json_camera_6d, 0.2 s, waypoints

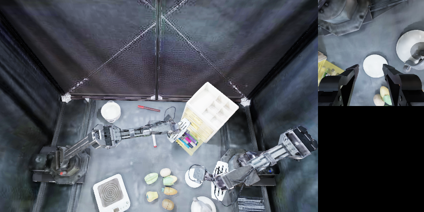R 266 342 888, 8 34 94, -28 91 -30, 42. L 165 165 1126, 51 25 82, -63 76 16, 13. Camera 1134, 3 -44 -90
{"right": {"position": [0.266, 0.342, 0.888], "rotation": [0.956, 0.241, -0.166, -0.282, 0.910, -0.304], "gripper": 0.042}, "left": {"position": [0.165, 0.165, 1.126], "rotation": [0.584, 0.603, -0.544, -0.634, 0.757, 0.160], "gripper": 0.013}}

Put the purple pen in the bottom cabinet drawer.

{"right": {"position": [0.265, 0.342, 0.888], "rotation": [0.957, 0.240, -0.165, -0.280, 0.911, -0.304], "gripper": 0.042}, "left": {"position": [0.167, 0.162, 1.125], "rotation": [0.576, 0.610, -0.545, -0.634, 0.754, 0.174], "gripper": 0.025}}
